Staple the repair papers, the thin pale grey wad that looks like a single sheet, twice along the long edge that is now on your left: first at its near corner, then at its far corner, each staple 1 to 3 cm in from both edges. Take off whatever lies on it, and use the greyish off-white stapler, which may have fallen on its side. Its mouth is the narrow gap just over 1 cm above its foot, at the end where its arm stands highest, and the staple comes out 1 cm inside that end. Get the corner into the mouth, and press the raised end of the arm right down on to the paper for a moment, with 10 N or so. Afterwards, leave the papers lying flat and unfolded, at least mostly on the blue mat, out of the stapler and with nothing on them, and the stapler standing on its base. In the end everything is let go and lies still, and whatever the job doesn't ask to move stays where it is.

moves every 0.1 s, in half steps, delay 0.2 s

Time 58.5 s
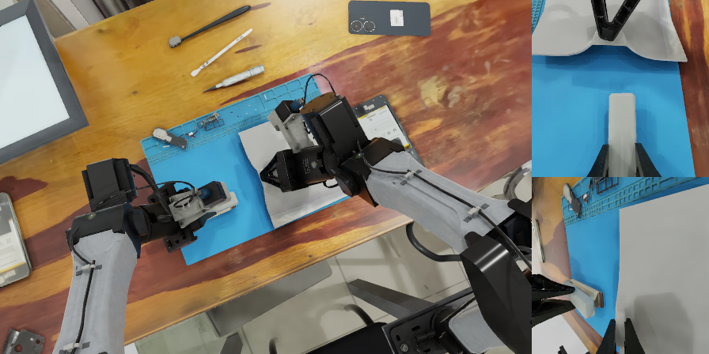C580 R498689284429570495567570525009 L476689269560576525540498408024

R503496499 L521486480
R503496499 L518486485
L515486486
L515486486
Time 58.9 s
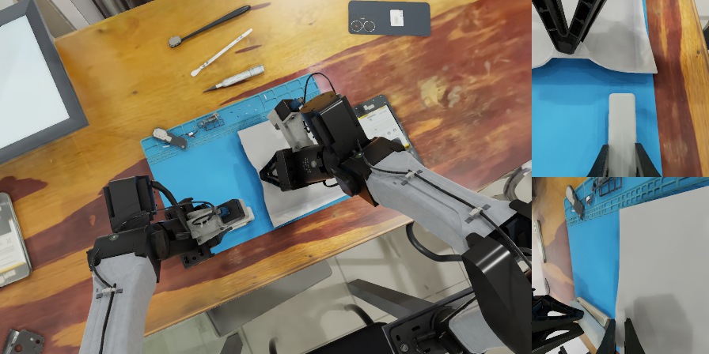C580 R498688284429570496567570526009 L482689263560576524539498408024

L513488487
L511488491
L511488491
L509488490
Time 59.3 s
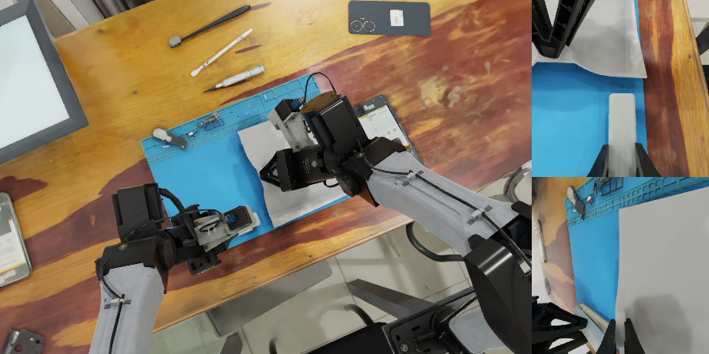C580 R498688284429570496567570526009 L485689260561576524539498408024

L507488492
L503490497
L500488500
L497488503
